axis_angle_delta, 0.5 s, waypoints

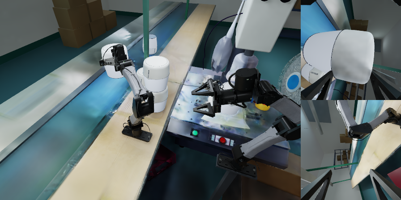R -91 -13 477, -29 93 -24, 11 -22 -97, 91. L 231 535 409, 73 62 -28, 20 20 96, 87. Camera -615 -27 910, 70 28 -65, 36 -93 0

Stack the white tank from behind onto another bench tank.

right position: 0.0 0.0 0.0; gripper: 9.2
left position: 12.7 -4.3 2.5; rotation: 0.07 -0.11 -0.99 33.7; gripper: 7.7
